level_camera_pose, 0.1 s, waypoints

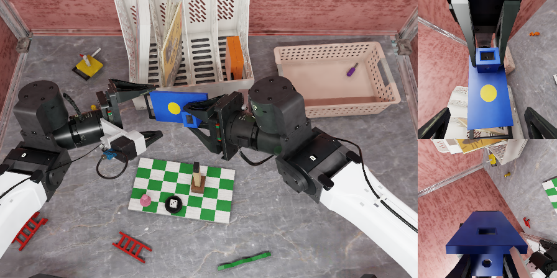R -33 553 298, -82 38 43, 13 85 -52, 32. L -109 570 317, 91 17 37, 5 84 -53, 92. Camera 847, -1 91 42, 100 1 0
R492638325418538543513585448032 L473642329591517537505584447092

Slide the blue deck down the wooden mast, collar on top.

R491640326419540542511582444000 L473642329592517536505585447094
